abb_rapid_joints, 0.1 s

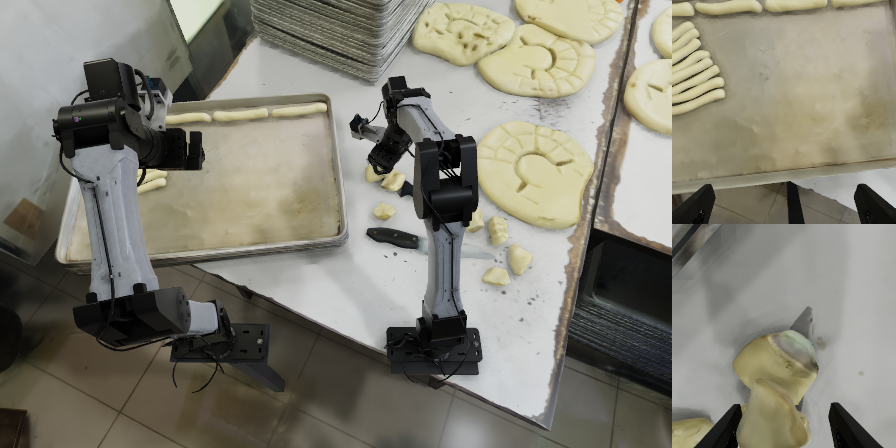R joints 9 127 103 -59 -7 -47, 447 -139 56, 10 14 -99, 82 -57 0, 59. L joints 13 77 99 -85 6 11, 274 274 316, 47 0 -88, 1 -100 1, 94. Camera -174 -36 925, 46 2 -89, 1 -100 -1
T_ROB_R: MoveAbsJ [8.9,126.5,102.7,-59.3,-6.8,-46.5], vmax, fine, tool0;
T_ROB_R: g_MoveTo 59.2;
T_ROB_L: MoveAbsJ [13.2,77.1,98.6,-84.6,6.5,10.7], vmax, fine, tool0;
T_ROB_L: g_MoveTo 94.3;

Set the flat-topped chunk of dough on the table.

T_ROB_R: MoveAbsJ [9.5,126.5,101.3,-58.4,-6.6,-45.7], vmax, fine, tool0;
T_ROB_R: g_MoveTo 58.4;
T_ROB_L: g_MoveTo 94.6;
